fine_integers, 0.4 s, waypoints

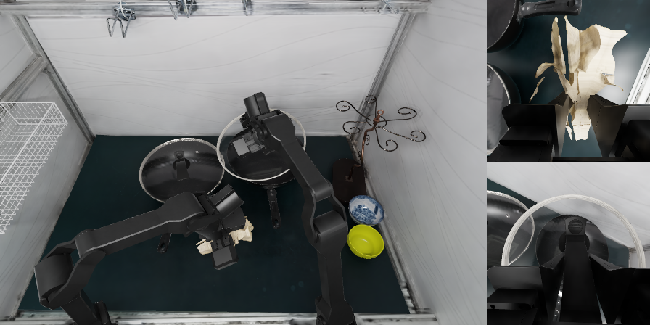R 505 -136 250, 64 0 -77, 32 -91 26, 27. L 221 -23 152, 23 -26 -94, -94 -30 -15, 18. Camera -136 -66 890, 65 -2 -76, -2 -100 0
50467,-13622,24984,27651,5942,10084,2680,22061,-2263,15234,24191,-18188,5369,1786

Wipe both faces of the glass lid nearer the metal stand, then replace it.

52310,-14674,23501,28418,4166,10077,0,22794,-2448,13208,23908,-19718,3558,0
